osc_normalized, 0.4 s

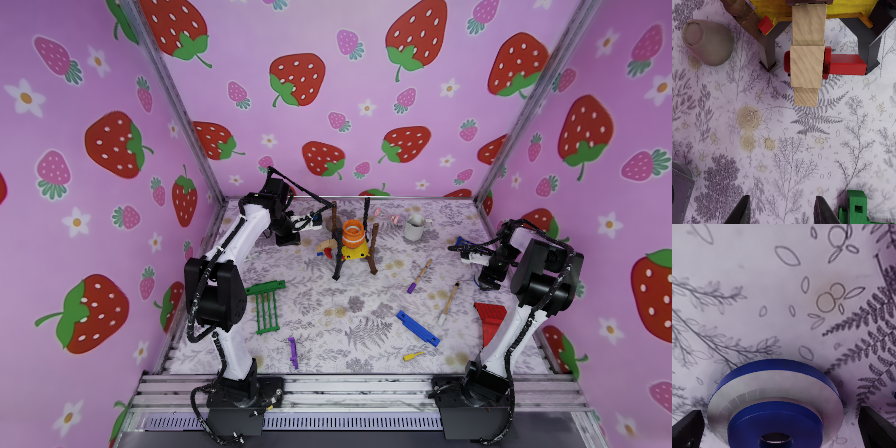R 345 -473 18, -1 -2 -100, 83 -56 1, 93. L 411 187 173, 27 -28 -92, -96 -18 -22, 38. Camera -124 55 882, 64 0 -77, 0 -100 -1

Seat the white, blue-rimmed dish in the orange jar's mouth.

[-0.003, 0.000, -0.004, 0.000, 0.000, 0.000, -0.90, 0.000, 0.000, 0.000, 0.000, 0.000, 0.000, 0.19]
